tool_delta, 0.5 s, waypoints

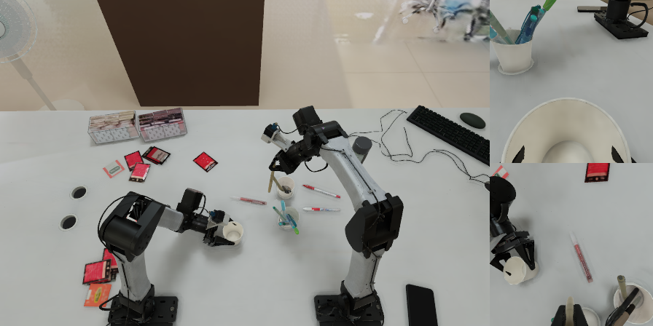R 90 749 505, -60 79 9, 52 30 80, 8. L -39 935 354, 93 30 -20, -20 -1 -98, 63. Camera 976, 0 82 57, 100 0 0

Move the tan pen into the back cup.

R474565471479520479494 L500500500500500501498
